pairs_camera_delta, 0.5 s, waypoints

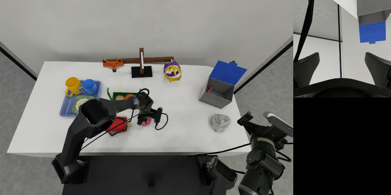R 441 100 554, 56 -36 75, -74 -62 25, 98. L -11 119 844, -2 46 89, 43 -80 42, 26. Camera 859, 2 -46 -89

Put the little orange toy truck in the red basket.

R: position x=+0 y=+0 z=+0 rotation rx=+0.1 ry=+0.0 rz=+0.0 grip=+1 | L: position x=-2 y=-3 z=-5 rotation rx=-0.2 ry=-0.3 rz=+0.2 grip=-26
